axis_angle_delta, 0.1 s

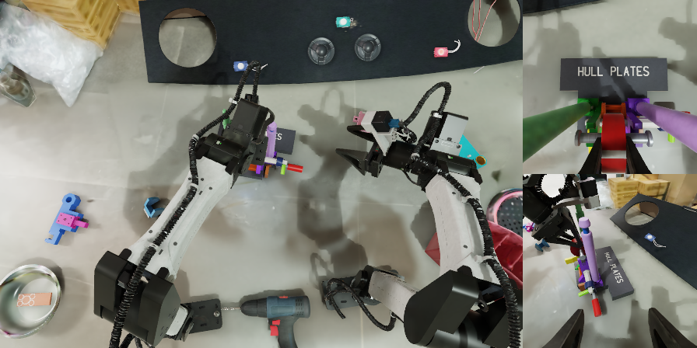R 330 -214 224, 57 75 -35, 79 -61 -1, 59. L 383 5 161, 48 -15 -87, -33 -94 -1, 20. Camera 87 17 829, 30 -5 -95, -15 -99 0

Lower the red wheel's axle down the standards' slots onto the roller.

right position: 0.0 0.0 0.0; gripper: 6.0
left position: 0.0 0.0 0.0; rotation: -0.72 -0.69 -0.12 0.6; gripper: 0.0
